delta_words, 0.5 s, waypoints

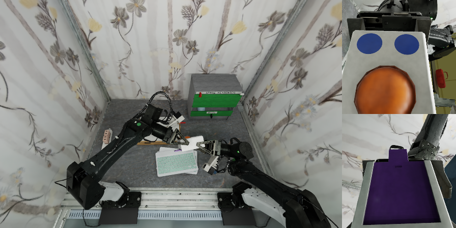R 125 568 283, -98 -19 9, 13 -88 -46, 75. L 64 551 281, 91 26 -33, 10 -90 -43, 95. Camera 878, 1 78 63, 100 -2 0

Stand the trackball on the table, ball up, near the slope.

R right 0 tipaway 0 close 41 L right 9 down 6 away 2 tipaway 2 ccw 2 open 1
